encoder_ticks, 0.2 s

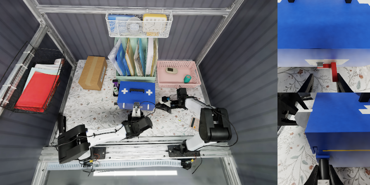R joints 0 99 48 -32 -64 -80, 285 -150 82, 7 91 -42, 100 -9 -2, 17. L joints -70 98 55 -15 -48 -50, 249 -4 93, 82 -7 -57, -8 -100 1, 40. Camera 1 1 850, 46 -2 -89, -3 -100 1
2046,3175,2597,1690,1314,1138,17,1251,3164,2675,1880,1499,1484,40

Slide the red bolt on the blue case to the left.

2046,3175,2597,1690,1314,1138,14,1256,3158,2675,1875,1495,1491,41
